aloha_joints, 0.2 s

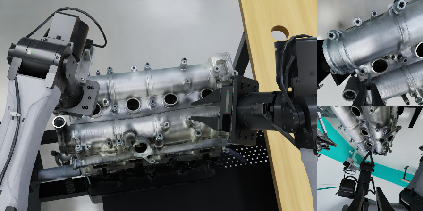R joints 6 85 109 -82 -44 103, 289 -78 364, 29 74 -61, -93 7 -35, 19. L joints -13 107 118 -91 1 0, 360 147 236, 17 -4 -98, -22 -98 1, 9. Camera 0 2 987, 44 -2 -90, -1 -100 1
[-0.223, 1.860, 2.056, -1.581, 0.017, -0.006, 0.10, 0.106, 1.491, 1.895, -1.432, -0.769, 1.804, 0.21]

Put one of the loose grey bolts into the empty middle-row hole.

[-0.219, 1.852, 2.061, -1.587, 0.015, 0.000, 0.00, 0.106, 1.491, 1.895, -1.434, -0.769, 1.804, 0.22]
